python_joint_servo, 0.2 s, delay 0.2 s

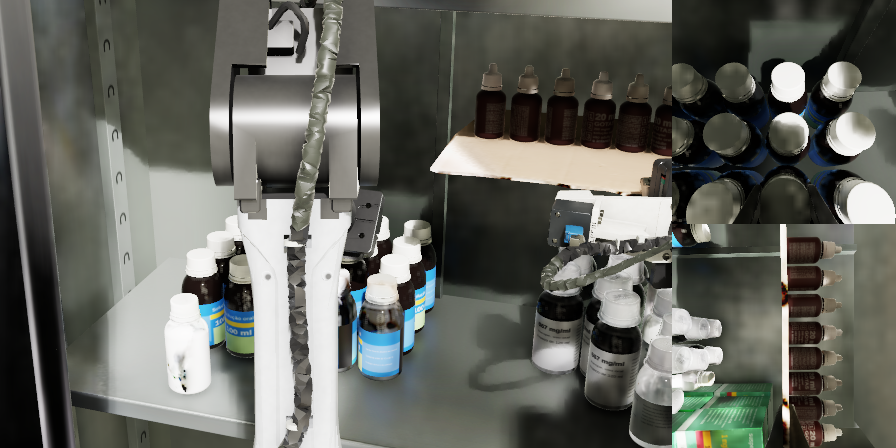R joints 2 70 30 40 -21 -89, 386 -51 248, 92 40 0, 1 -1 100, 1. L joints 18 104 69 -8 14 13, 481 244 117, 75 0 -66, -1 -100 -1, 29. Camera -403 -21 526, 88 28 -39, 30 -95 0
right.servo_j([0.036, 1.230, 0.528, 0.700, -0.374, -1.558])
right.gripper.move(0.001)
left.servo_j([0.315, 1.811, 1.208, -0.142, 0.238, 0.230])
left.gripper.move(0.029)

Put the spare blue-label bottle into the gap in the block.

right.gripper.move(0.000)
left.servo_j([0.318, 1.834, 1.227, -0.189, 0.243, 0.228])
left.gripper.move(0.000)
